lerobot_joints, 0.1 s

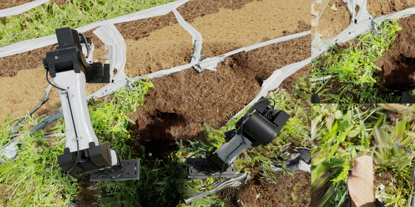R joints -49 96 23 -14 2 22, 118 -353 284, 0 -5 -100, -95 -32 2, 27. L joints 13 77 99 -84 7 11, 276 252 674, 49 -1 -87, -1 -100 1, 95. Camera -162 44 1237, 49 -2 -87, -3 -100 1
{"right_j1.pos": -48.5, "right_j2.pos": 96.4, "right_j3.pos": 22.7, "right_j4.pos": -14.2, "right_j5.pos": 2.1, "right_j6.pos": 22.2, "right_grip.pos": 28, "left_j1.pos": 12.9, "left_j2.pos": 76.6, "left_j3.pos": 98.5, "left_j4.pos": -83.6, "left_j5.pos": 7.2, "left_j6.pos": 11.1, "left_grip.pos": 100}

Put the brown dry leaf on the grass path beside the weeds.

{"right_j1.pos": -55.1, "right_j2.pos": 104.1, "right_j3.pos": 21.8, "right_j4.pos": -5.2, "right_j5.pos": 1.0, "right_j6.pos": 16.8, "right_grip.pos": 0, "left_j1.pos": 12.9, "left_j2.pos": 76.6, "left_j3.pos": 98.5, "left_j4.pos": -83.6, "left_j5.pos": 7.2, "left_j6.pos": 11.1, "left_grip.pos": 100}
